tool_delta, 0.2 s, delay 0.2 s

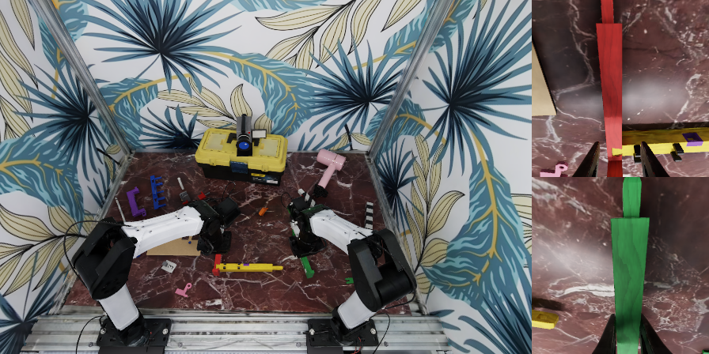R 141 858 340, -1 100 -3, 96 2 27, 18. L -146 840 339, 3 100 0, 100 -3 -2, 36. Camera 898, 1 79 62, 100 -2 0

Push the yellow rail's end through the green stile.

R515480500502503532486 L498493505504500499499
